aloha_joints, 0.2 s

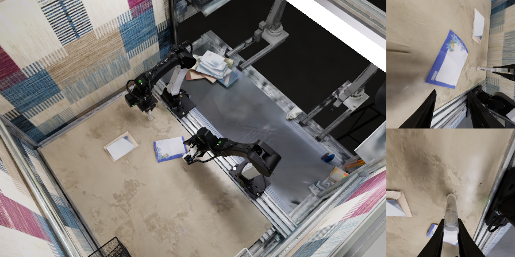R joints -5 64 46 -71 0 86, 163 -316 96, 2 -1 -100, -100 0 -2, 24. L joints -75 75 30 3 -15 -82, 128 -15 78, 41 -62 -67, 6 -71 70, 55. Camera 485 467 1491, -28 -35 -89, -77 63 0
[-1.311, 1.314, 0.520, 0.052, -0.265, -1.427, 0.60, -0.079, 1.116, 0.807, -1.232, 0.001, 1.498, 0.26]

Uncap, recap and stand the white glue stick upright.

[-1.311, 1.314, 0.520, 0.052, -0.265, -1.427, 0.61, -0.079, 1.115, 0.811, -1.228, -0.009, 1.490, 0.14]
